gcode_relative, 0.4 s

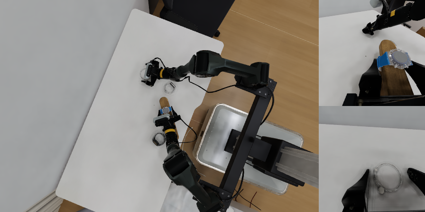R 522 -175 11, 76 12 -63, 15 -99 0, 99. L 323 -9 72, 44 -71 -55, -75 -63 22, 65. Camera 343 37 1107, 2 -5 -100, -92 -38 0

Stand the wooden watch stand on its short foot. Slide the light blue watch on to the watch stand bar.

T1 G91 G1 X0.5 Y0.2 Z0.1 A0.0 B0.0 C0.0 S99.1
T2 G91 G1 X0.2 Y-0.3 Z0.8 A-0.1 B-0.4 C0.2 S24.3
